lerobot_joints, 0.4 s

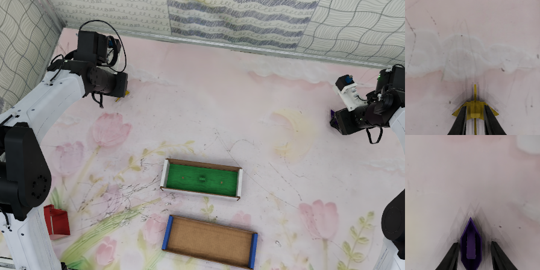R joints -8 139 115 -50 -12 -36, 537 -340 18, 29 17 -94, 49 -87 0, 39. L joints 1 129 100 -35 0 3, 539 312 41, 43 -2 -90, -3 -100 0, 22. Camera 150 12 767, 35 4 -94, 15 -99 1
{"right_j1.pos": -7.8, "right_j2.pos": 139.5, "right_j3.pos": 115.3, "right_j4.pos": -49.6, "right_j5.pos": -12.2, "right_j6.pos": -35.7, "right_grip.pos": 45, "left_j1.pos": 1.4, "left_j2.pos": 128.7, "left_j3.pos": 100.5, "left_j4.pos": -34.9, "left_j5.pos": -0.1, "left_j6.pos": 2.7, "left_grip.pos": 25}

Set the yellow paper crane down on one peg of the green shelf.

{"right_j1.pos": -7.7, "right_j2.pos": 139.7, "right_j3.pos": 115.3, "right_j4.pos": -49.4, "right_j5.pos": -12.2, "right_j6.pos": -35.6, "right_grip.pos": 46, "left_j1.pos": 1.5, "left_j2.pos": 129.9, "left_j3.pos": 99.1, "left_j4.pos": -34.1, "left_j5.pos": -0.2, "left_j6.pos": 2.7, "left_grip.pos": 26}
